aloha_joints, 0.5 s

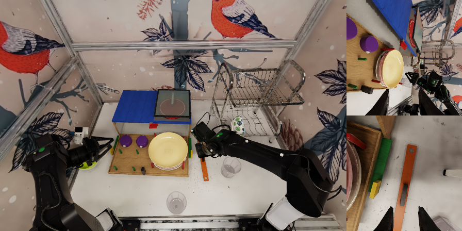R joints 41 98 70 -43 15 25, 312 -89 98, 39 0 -92, 22 -97 9, 31. L joints 38 71 60 -67 67 -2, 265 320 252, 64 -66 -40, 14 -41 90, 40. Camera -48 61 797, 64 0 -77, -1 -100 -1
[0.671, 1.241, 1.047, -1.165, 1.162, -0.040, 0.44, 0.722, 1.715, 1.214, -0.749, 0.266, 0.434, 0.34]

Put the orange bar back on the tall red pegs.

[0.671, 1.241, 1.047, -1.165, 1.162, -0.040, 0.44, 0.709, 1.725, 1.130, -0.623, 0.264, 0.578, 0.36]
